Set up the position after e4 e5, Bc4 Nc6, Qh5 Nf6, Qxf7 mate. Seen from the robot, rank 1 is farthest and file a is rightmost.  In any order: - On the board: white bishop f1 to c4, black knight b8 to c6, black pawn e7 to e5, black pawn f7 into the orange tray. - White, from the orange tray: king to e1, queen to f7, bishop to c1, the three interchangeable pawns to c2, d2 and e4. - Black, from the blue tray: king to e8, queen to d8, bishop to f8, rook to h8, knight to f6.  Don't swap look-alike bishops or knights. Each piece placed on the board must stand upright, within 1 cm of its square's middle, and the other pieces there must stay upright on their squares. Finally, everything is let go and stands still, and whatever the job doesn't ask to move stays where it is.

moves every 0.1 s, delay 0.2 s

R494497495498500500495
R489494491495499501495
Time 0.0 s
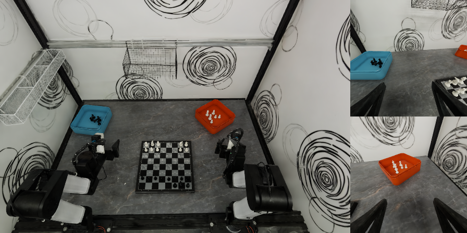C550 R566701376512529595599503487091 L415692375515518597599498485091

R478491483491498501494
R471492476488499502494
R477500479487500502494
R479508477484502502494
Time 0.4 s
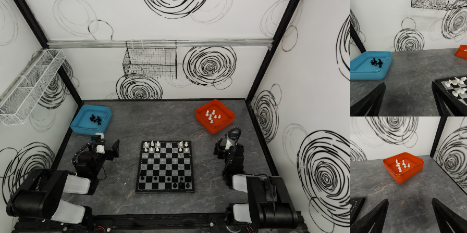C550 R561698372508532594600502490084 L415692375515518597599498485091

R479512474481503501494
R472507470480501501494
R483502478486503501494
R486503477486504501494
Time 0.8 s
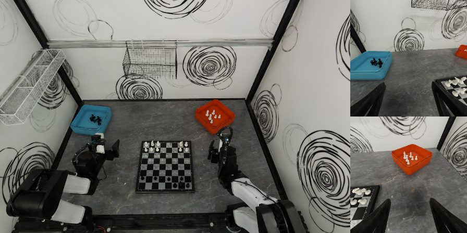C550 R551698365504545589600502495075 L415692375515518597599498485091

R483508473484504500494
R473503469483502500494
R483498478488504501494
R486499477488505500494
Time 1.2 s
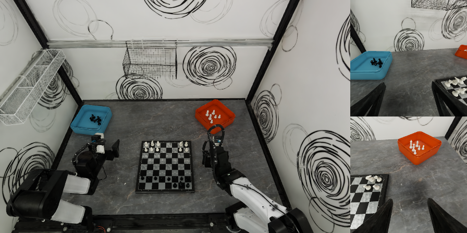C550 R542699358501557582600502497066 L415692375515518597599498485091

R485503473486505499494
R475502469484503499494
R484501477487504499494
R487503476487505499494
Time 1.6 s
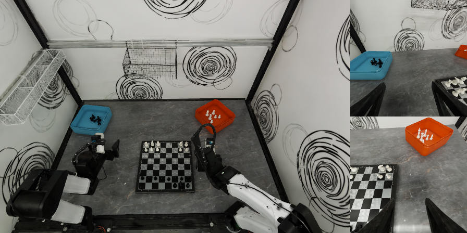C550 R530698350498569573600502500056 L415692375515518597599498485091

R485505473486505498494
R476504469484503498494
R484502477488504498494
R486504477488504499494
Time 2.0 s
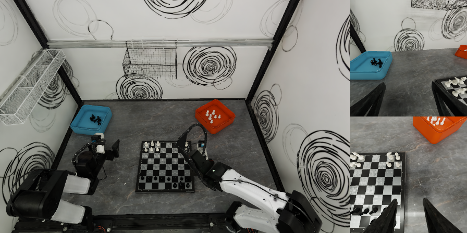C550 R523699343498577564600502501049 L415692375515518597599498485091

R484506473486503498494
R476507470484501499494
R482505476487502499494
R488506478489503499494
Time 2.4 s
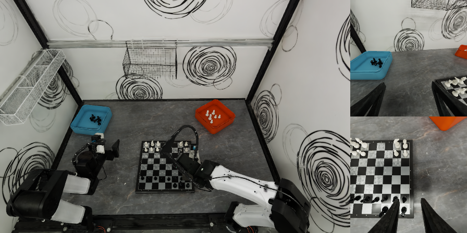C550 R515700337499584554600501501040 L415692375515518597599498485091

R491507480490503498494
R490507481490501498494
R492506484491501498494
R494504486492501499494
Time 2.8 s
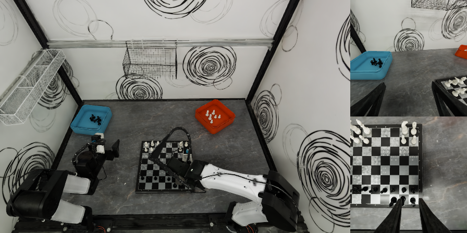C550 R509702331499589546600501501031 L415692375515518597599498485091

R497502488494501498494
R498503490495501498494
R499505491495501498495
R499506491495501498500
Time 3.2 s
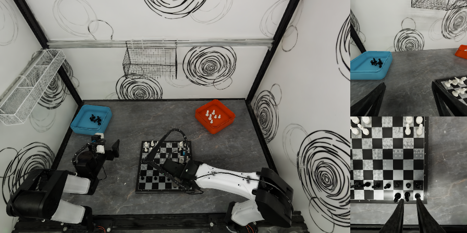C550 R506704328499591541600501501023 L415692375515518597599498485091

R498506491496500498500
R498505492496500498500
R499503494497500498500
R500501496
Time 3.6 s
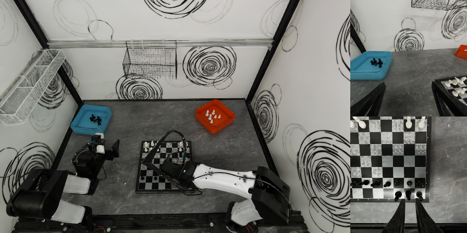C550 R505705327499592539600500500019 L415692375515518597599498485091

R500500497
R500499497
R500499497
R500499497
R500499497
R500499497
R501499497
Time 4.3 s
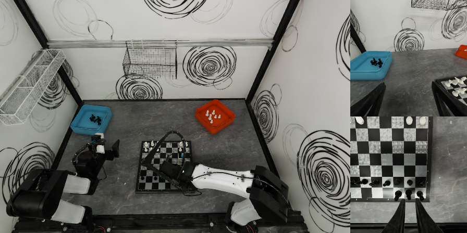C550 R505706326500593538600500501019 L415692375515518597599498485091

R503500497
R504501498
R504501498
R503501498
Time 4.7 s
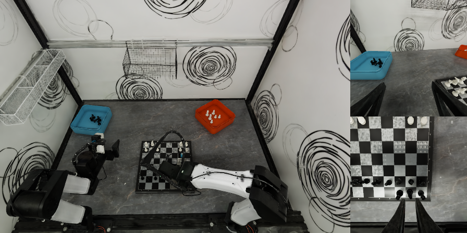C550 R504706326500593537600500500019 L415692375515518597599498485091

R503501498
R503501498
R503501498
R503501498
R503500499
R502500499
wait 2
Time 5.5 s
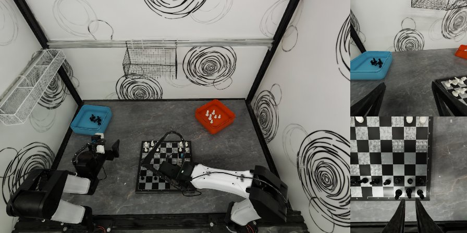C550 R505706326501593537600499500019 L415692375515518597599498485091

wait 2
R498506501
R497512501
R496515501
R497515501
R500515500
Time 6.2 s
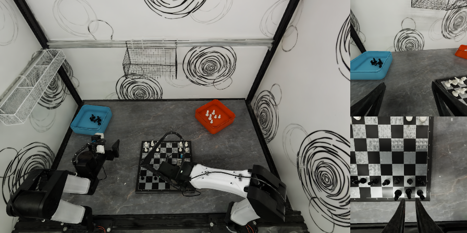C550 R505707326502593536600498500019 L415692375515518597599498485091

R501515500
R501515499
R501515499
R502514500
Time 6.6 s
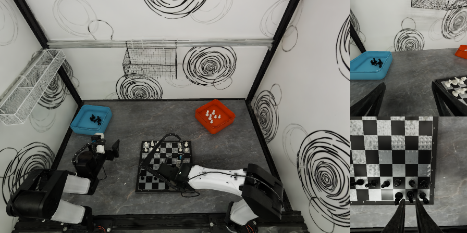C550 R504710326501593536600499500019 L415692375515518597599498485091

R502511500
R502508500
R502506500
R503506500
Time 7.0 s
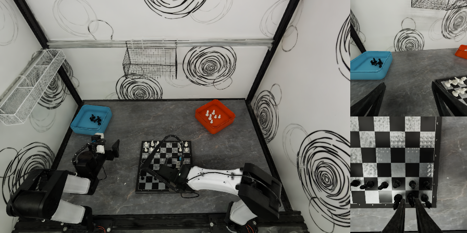C550 R504713326501593536600499500019 L415692375515518597599498485091

R504506499
R503505499
R503504500
R502504500
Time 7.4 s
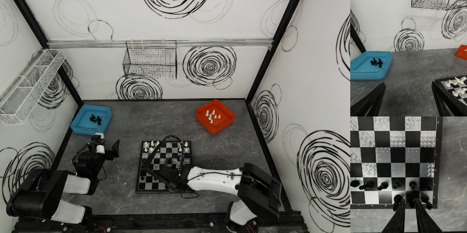C550 R504714326501593536600499500019 L415692375515518597599498485091

R503504500
R503504499
R503504499
R503504499
R503504499
R503504499
R503503500
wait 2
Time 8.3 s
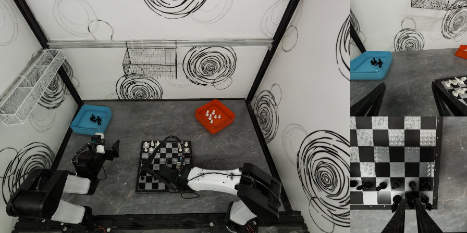C550 R504714325501593536600499500019 L415692375515518597599498485091

hold
R501500501500501500495
R501500500500501500495
R501500500500500500494
R501500500500500500495
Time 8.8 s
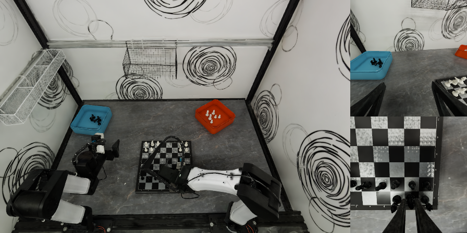C550 R504715325501593536600499500016 L415692375515518597599498485091

R501500500500500500495
R500500500500500500495
R501500501500500500495
R500500501500500500495
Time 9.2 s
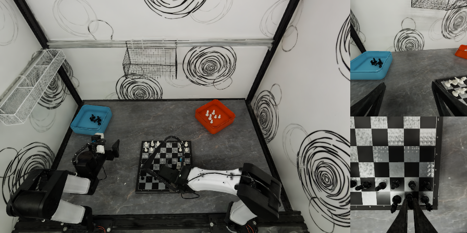C550 R504715325501593536600499500010 L415692375515518597599498485091

R500500500500500500507
R500492500
R501484500
R501472500
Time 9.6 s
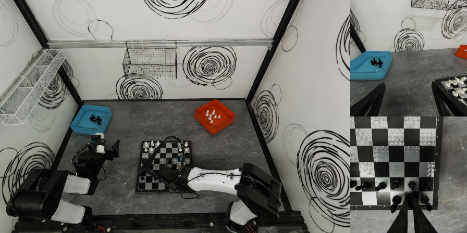C550 R504715325501593536600499500010 L415692375515518597599498485091

R500462501
R492460514501496502500
R489466525501492501500
R489475528500490500500
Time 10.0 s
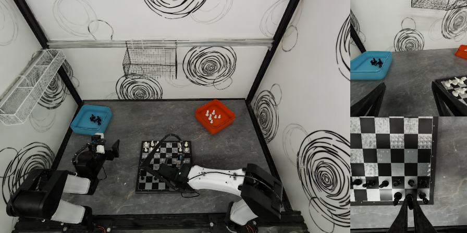C550 R504709326501593536600499500010 L415692375515518597599498485091

R490490526500488498500
R490501520499488498500
R490505517499489499500
R487502517500490501500
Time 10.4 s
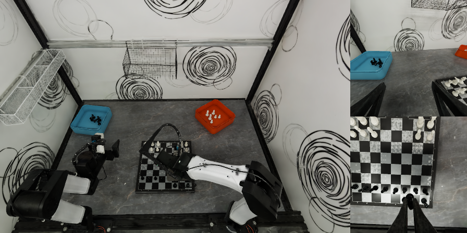C550 R501703334498593537600500506010 L415692375515518597599498485091

R485498517502491503500
R486494514502493503500
R488496511502495503500
R490497509502496503500
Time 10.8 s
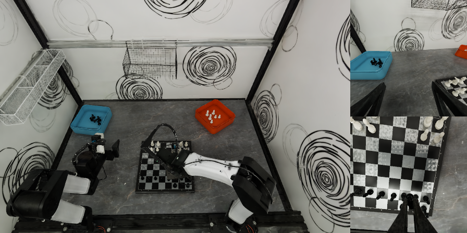C550 R500707337498594534599497513010 L415692375515518597599498485091

R491500509502497503500
R492502508502497503500
R494504507501497502500
R496503505
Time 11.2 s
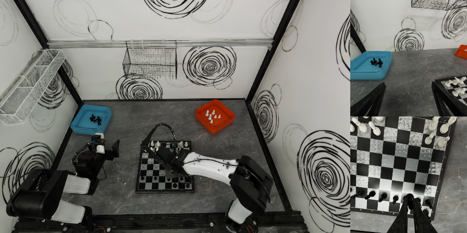C550 R498708339496594535599498515010 L415692375515518597599498485091

R497502504
R498500503
R498499503
R499499503
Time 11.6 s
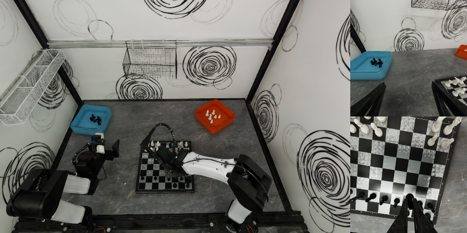C550 R497709340495593535599499516010 L415692375515518597599498485091

R499499503
R499499503
R498499502
R498499502
R499499502
R499499502
R499499502
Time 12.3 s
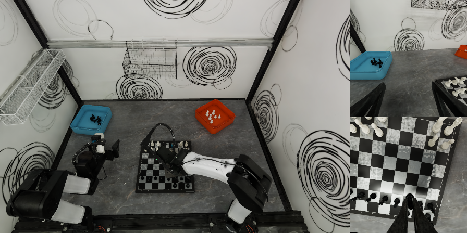C550 R497709340495593535599499517010 L415692375515518597599498485091

R499499502
R499499502
hold
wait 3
R500504501
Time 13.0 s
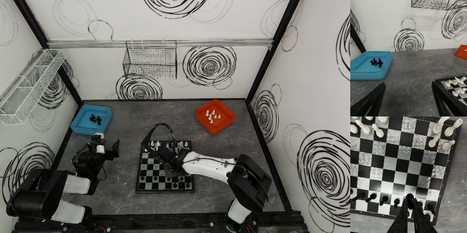C550 R497709340494593535598499518010 L415692375515518597599498485091

R500508502
R501510502
R502512500
R501511500
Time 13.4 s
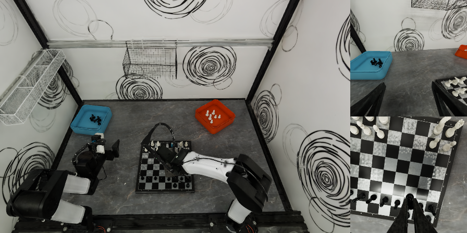C550 R497710341494593536598500518010 L415692375515518597599498485091

R500510500
R500510500
R500508500
R500505499
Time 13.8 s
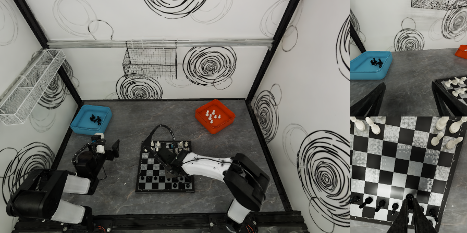C550 R497713341494593535598500518010 L415692375515518597599498485091

R500503500
R501502499
R501502499
R502502498
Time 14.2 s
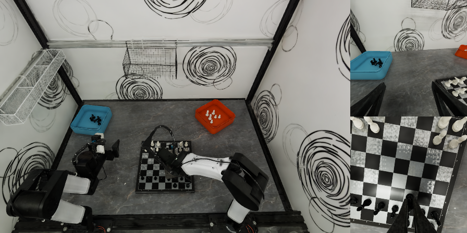C550 R497714341493593536598500518010 L415692375515518597599498485091

R502502498
R502502498
R502502498
R502502498
R502502499
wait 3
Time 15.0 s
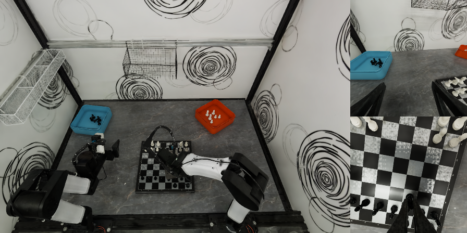C550 R497714341494593535598500518010 L415692375515518597599498485091

hold
R500500500501501500514
R500500500501501500514
R500500500501501500509
hold
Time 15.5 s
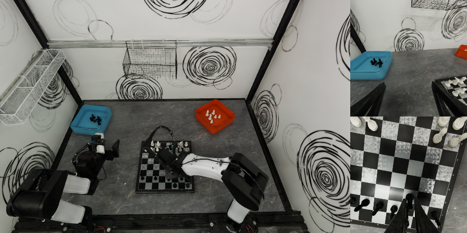C550 R497715341494593535598500518019 L415692375515518597599498485091

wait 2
R500491501 L506501497497501500495
R501484501 L512503493495501501495
R501473501 L522505487490502502494
R499463502 L528509482486502502494
